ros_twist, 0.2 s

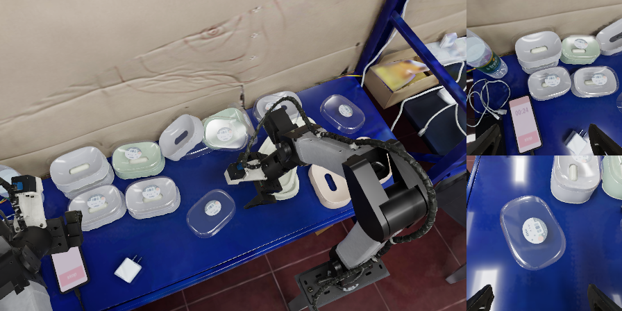R 273 -107 67, 5 69 -72, 100 -6 2, 92. L 297 287 218, 64 -17 -75, -23 -97 2, 91. Camera -41 45 922, 42 -17 -89, -38 -93 0

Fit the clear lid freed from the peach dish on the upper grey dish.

right_twist: {linear: {x: -0.003, y: 0.007, z: -0.010}, angular: {x: 0.01, y: 0.03, z: -0.02}}
right_gripper: {position: 0.093}
left_twist: {linear: {x: 0.001, y: 0.011, z: 0.004}, angular: {x: 0.02, y: -0.01, z: 0.06}}
left_gripper: {position: 0.090}
